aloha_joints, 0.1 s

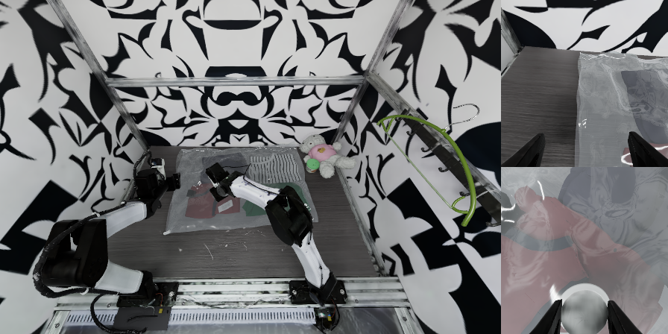R joints 46 128 102 -35 4 6, 392 78 57, 38 31 -87, 63 -78 0, 41. L joints 0 90 41 21 -1 -4, 443 311 121, 88 3 -47, 6 -100 4, 80. Camera -54 -57 801, 63 -1 -78, -1 -100 0
[0.001, 1.566, 0.723, 0.369, -0.019, -0.063, 0.91, 0.809, 2.228, 1.775, -0.611, 0.067, 0.098, 0.46]

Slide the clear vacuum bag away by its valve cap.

[0.007, 1.743, 1.067, -0.103, -0.001, -0.029, 0.83, 0.744, 2.374, 2.038, -0.738, 0.047, 0.066, 0.00]
